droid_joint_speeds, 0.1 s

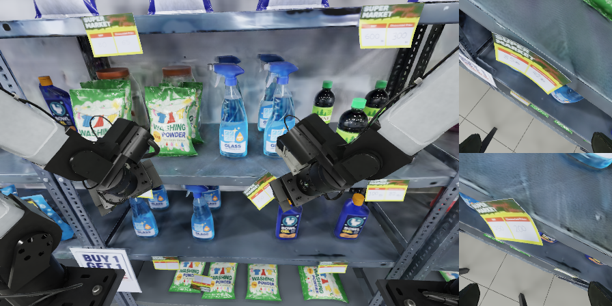R joints 51 87 25 8 24 14, 248 -117 19, 66 15 -74, 41 -89 18, 92. L joints -28 69 12 -1 -30 -57, 239 278 15, 64 23 -74, 54 -82 21, 92. Camera -153 6 356, 86 6 -51, 6 -100 -3

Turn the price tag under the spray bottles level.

[0.03, 0.08, 0.14, -0.06, -0.03, -0.13, 0.00, -0.03, -0.18, -0.03, -0.09, -0.06, -0.01, 0.00]
